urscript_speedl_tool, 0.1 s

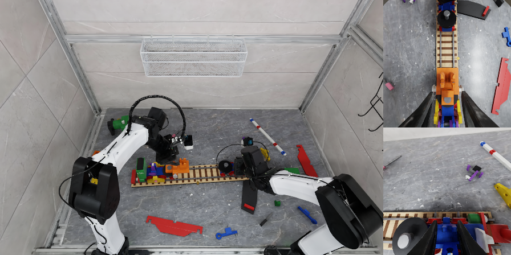R 215 809 485, -12 67 73, 99 9 7, 34. L -55 736 454, 50 86 3, 6 0 -100, 46. Camera 888, 1 77 64, 100 -1 0

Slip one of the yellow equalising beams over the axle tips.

speedl(in_tool([0.000, 0.000, 0.000, 0.00, 0.00, 0.00]), a=5) # right
rq_move(162) # right
speedl(in_tool([0.000, 0.000, 0.000, 0.00, 0.00, 0.00]), a=5) # left
rq_move(130) # left
